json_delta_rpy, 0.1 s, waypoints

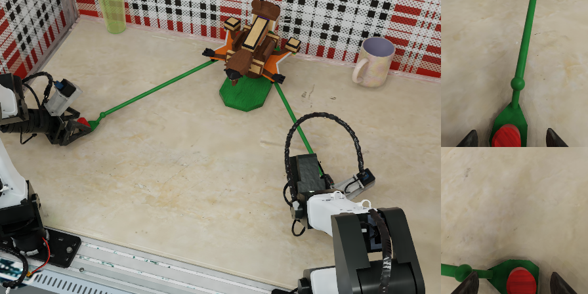R 253 -307 40, 64 -39 -67, -68 -69 -25, 63. L 318 341 36, 64 -53 -55, -63 -78 2, 63. Camera -397 -216 952, 62 17 -77, 27 -96 0

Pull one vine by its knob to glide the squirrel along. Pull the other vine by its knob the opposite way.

{"right": {"position": {"x": -1.2, "y": -1.1, "z": 58.1}, "rotation": {"roll": -1.1, "pitch": 1.3, "yaw": -0.7}}, "left": {"position": {"x": -0.1, "y": 1.8, "z": 82.5}, "rotation": {"roll": -7.9, "pitch": -12.4, "yaw": 9.8}}}
